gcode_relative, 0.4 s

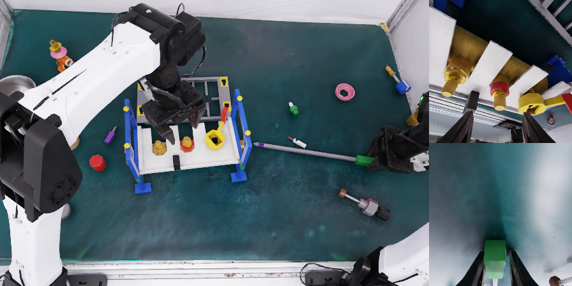R 287 -408 14, 4 24 -97, -98 18 0, 30. L 304 55 138, -19 -18 -96, 61 -79 3, 52. Camera -14 21 724, 44 -5 -90, -2 -100 5

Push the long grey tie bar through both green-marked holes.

T1 G91 G1 X0.4 Y-0.4 Z-0.3 A0.0 B0.0 C0.0 S15.5
T2 G91 G1 X0.0 Y0.0 Z0.0 A0.0 B0.0 C0.0 S52.9
